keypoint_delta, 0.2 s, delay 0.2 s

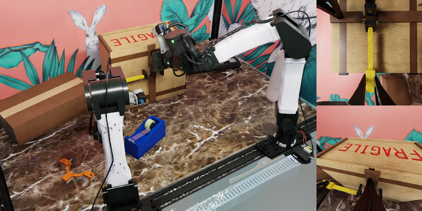R -18 570 1009, -57 27 78, 81 0 59, 0. L -151 647 937, 4 0 100, 0 100 0, 17. Camera 797, 0 62 78, 100 0 0

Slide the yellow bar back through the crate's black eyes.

R500500500500499500500499500 L506500503499488499499517499
